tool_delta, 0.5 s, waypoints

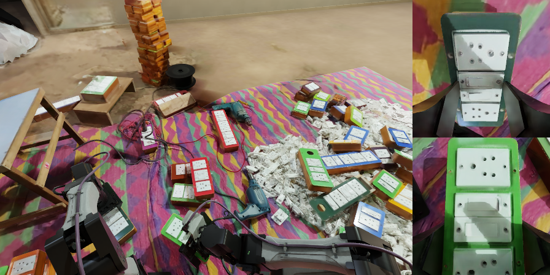R -61 726 222, -75 50 43, 49 -1 87, 81. L -378 739 321, -21 95 23, 71 -1 70, 57. Camera 816, -1 72 70, 100 2 0

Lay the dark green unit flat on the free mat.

R500500500500500500484 L504499526501504498459
